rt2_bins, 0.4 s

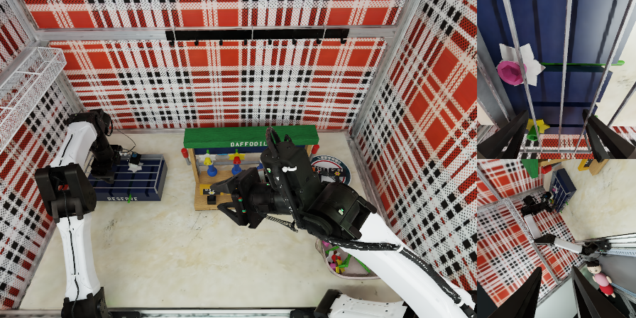R 178 -29 383, 33 81 -48, -52 -27 -81, 44. L 473 384 87, 1 4 -100, -100 0 -1, 81. Camera -130 -72 877, 64 1 -77, 0 -100 -1

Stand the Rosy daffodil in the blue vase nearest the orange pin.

0 128 128 128 128 128 128 133 122 131 156 129 115 131 28
